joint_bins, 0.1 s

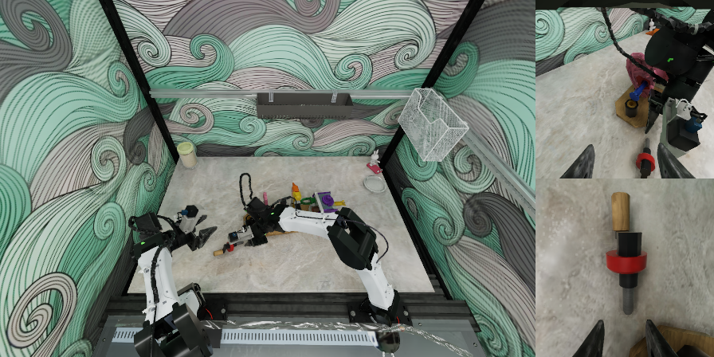R joints 55 126 92 -28 -20 -55, 243 160 38, -3 55 -83, 90 38 22, 37. L joints 33 52 36 -46 66 60, 232 273 194, 66 -66 -36, -71 -71 0, 59. Camera -132 66 861, 65 1 -76, 1 -100 0

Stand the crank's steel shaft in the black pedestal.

128 129 128 130 128 129 99 128 128 128 128 128 128 159
